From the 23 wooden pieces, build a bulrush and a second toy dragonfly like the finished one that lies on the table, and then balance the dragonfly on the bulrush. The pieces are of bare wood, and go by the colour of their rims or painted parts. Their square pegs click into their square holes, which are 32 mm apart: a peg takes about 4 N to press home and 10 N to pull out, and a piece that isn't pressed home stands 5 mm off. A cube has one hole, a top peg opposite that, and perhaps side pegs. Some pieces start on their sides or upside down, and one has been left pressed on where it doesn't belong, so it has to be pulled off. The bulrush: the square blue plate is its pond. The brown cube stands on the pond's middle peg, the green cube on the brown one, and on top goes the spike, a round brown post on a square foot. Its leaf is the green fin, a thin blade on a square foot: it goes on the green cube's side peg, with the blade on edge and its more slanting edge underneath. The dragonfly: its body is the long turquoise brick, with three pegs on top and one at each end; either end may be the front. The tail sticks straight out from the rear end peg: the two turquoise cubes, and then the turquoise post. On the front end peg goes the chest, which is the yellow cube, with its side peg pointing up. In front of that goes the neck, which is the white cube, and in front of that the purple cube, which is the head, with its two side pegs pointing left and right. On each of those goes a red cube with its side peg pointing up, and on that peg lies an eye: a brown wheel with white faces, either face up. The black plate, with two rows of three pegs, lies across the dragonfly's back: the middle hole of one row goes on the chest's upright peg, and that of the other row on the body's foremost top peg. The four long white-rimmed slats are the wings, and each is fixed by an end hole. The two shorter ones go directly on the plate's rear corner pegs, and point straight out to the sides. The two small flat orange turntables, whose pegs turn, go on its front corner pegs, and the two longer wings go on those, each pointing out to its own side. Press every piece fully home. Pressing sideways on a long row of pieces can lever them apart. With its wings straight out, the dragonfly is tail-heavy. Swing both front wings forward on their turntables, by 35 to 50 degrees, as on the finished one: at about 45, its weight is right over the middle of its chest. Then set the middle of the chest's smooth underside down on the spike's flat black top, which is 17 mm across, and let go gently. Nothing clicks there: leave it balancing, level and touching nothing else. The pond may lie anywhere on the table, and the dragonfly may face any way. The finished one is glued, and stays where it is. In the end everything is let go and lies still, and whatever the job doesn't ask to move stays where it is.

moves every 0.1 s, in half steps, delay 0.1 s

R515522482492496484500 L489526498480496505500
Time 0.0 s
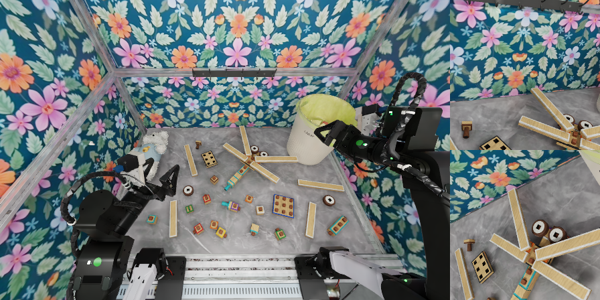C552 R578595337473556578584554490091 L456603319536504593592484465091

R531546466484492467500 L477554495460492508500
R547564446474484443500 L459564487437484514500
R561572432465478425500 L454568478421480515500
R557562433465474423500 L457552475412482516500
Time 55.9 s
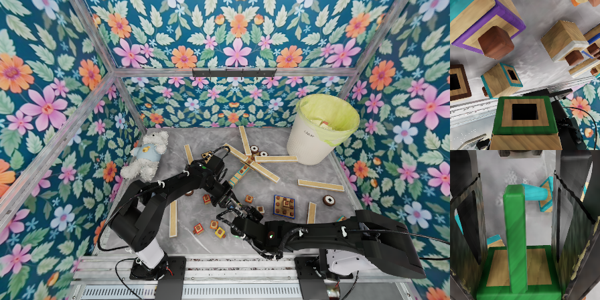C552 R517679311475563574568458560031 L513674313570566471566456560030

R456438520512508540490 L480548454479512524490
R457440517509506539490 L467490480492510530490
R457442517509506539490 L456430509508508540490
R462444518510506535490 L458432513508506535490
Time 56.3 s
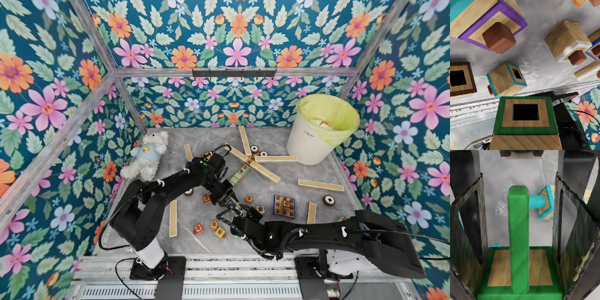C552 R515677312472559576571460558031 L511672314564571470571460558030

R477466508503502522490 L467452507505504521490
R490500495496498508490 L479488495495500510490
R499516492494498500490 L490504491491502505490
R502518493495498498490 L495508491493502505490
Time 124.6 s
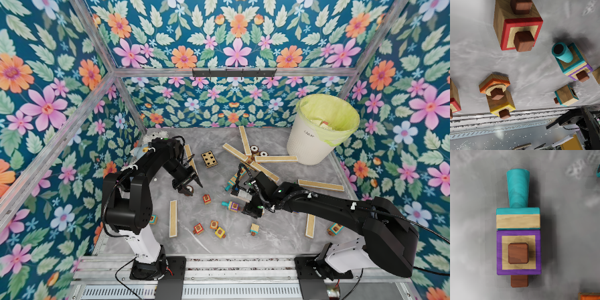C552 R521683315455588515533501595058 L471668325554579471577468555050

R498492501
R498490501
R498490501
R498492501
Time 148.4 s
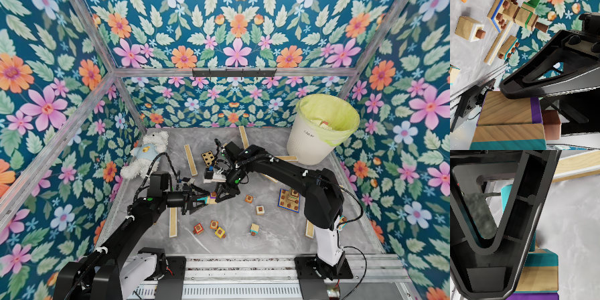C552 R491662314439565455479542588031 L485656313595527514519411541044

R510504482496496495490 L497516497491498503500
R511504483496496495490 L497516497492498503500
R509502484496496495490 L497514497492498503500
R509500484496496495490 L497512497494496502500
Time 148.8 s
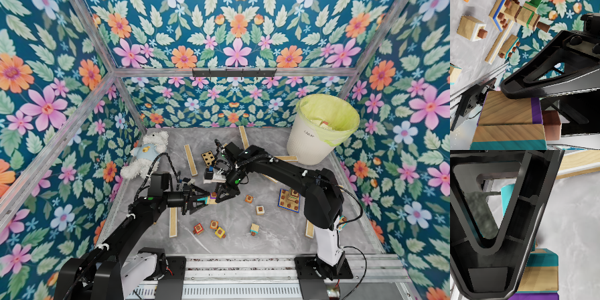C552 R491662314439565455479542588031 L485657313595527514519411542044

R510498486497496497490 L497510497494496502500
R508498487 L497510499495496504500
R505494490 L496506501
R502494493 L497504503
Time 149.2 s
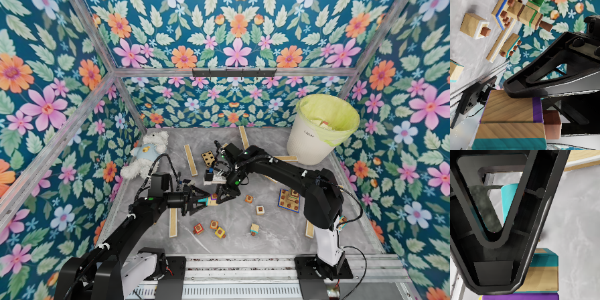C552 R492663313441566454479542588031 L485658312595527513519412544044

R502494493 L497504503
R499492496 L498502505
R499494496 L498502505
R499494498 L498502505
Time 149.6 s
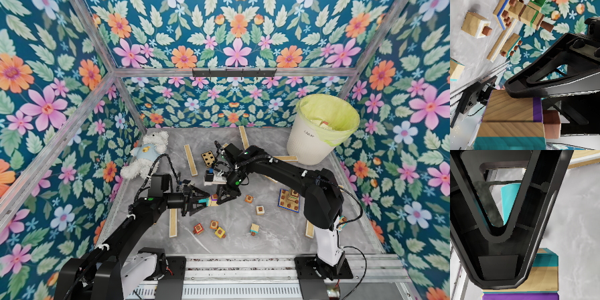C552 R492663312442566454479543588031 L485658312595527513519413545044

R499494498 L498502505
R499494498 L499502504
R497494499 L499502504
R497494499 L499500504
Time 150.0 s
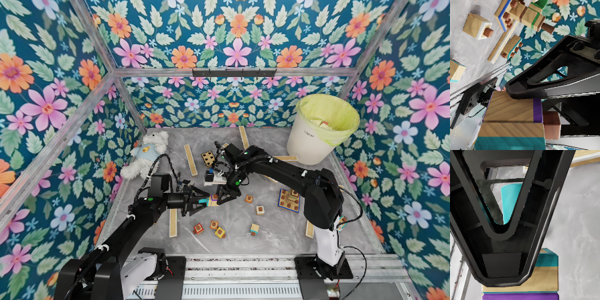C552 R492663312442567453479543588031 L485659312595528514519413546044

R497494499
R497494499
R498492501 L503500501504502499500
R498492501 L504500501503506497500
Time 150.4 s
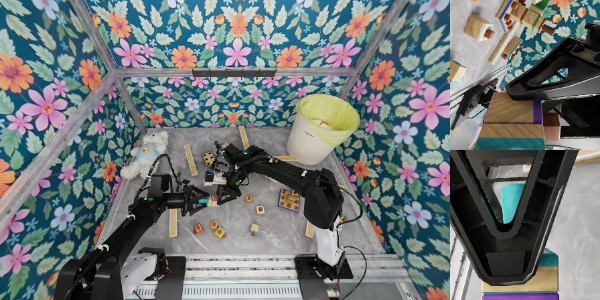C552 R493664312442567453479543588031 L485659312595528514519413546044

R498492501 L506504500502506495500
R498492501 L506506500502508495500
R496492501 L508504497502508495500
R494492500 L509504495501508496500
R492492503 L508502493501508496500
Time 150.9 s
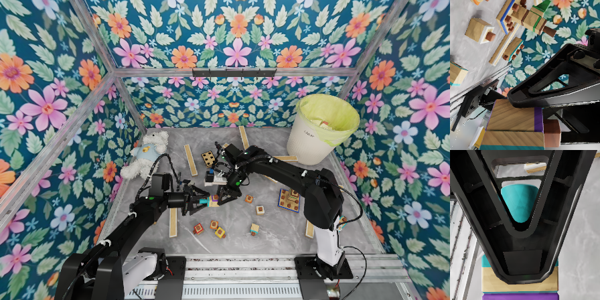C552 R493664312443567453479544587031 L485660313595528514519413546044

R492492503 L508502493501508496500
R492492503 L507500491501508496500
R492492503 L507500491501508496500
R492492503 L507500489498508494500
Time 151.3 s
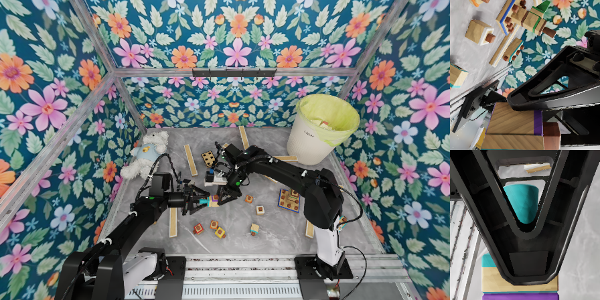C552 R493664312443567453479544587031 L485660313595528514519413545044

R492492503 L507500489498508494500
R492492503 L507500489498506494500
R492492503 L507498489497506497500
R492492503 L505498490497504497500
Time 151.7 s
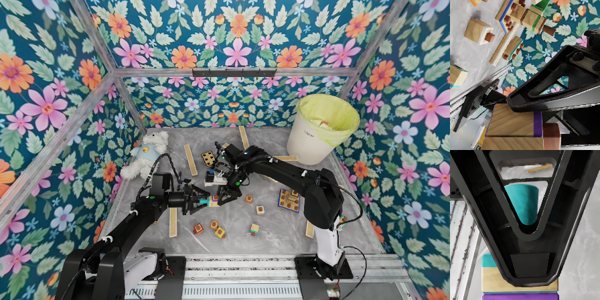C552 R493664312443567453480544587031 L485660314595527513519412544044

R492492503 L504498492
R493492505 L502498493
R493494505 L502500493
R495494504 L502500493
